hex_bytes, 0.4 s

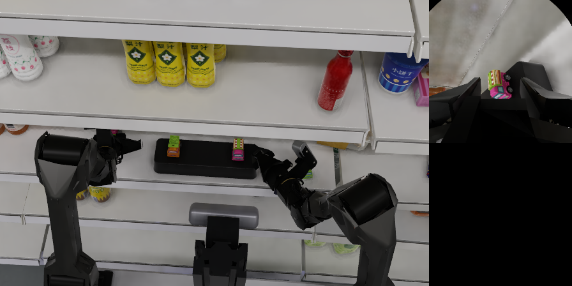R 108 1150 590, -41 41 81, 50 85 -17, 47. L -266 1223 689, -5 61 79, -100 0 -6, 29. Camera 1248, 0 88 48, 100 0 0

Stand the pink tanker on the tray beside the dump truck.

8008008008008008006F77AA79360580F7C0809B79
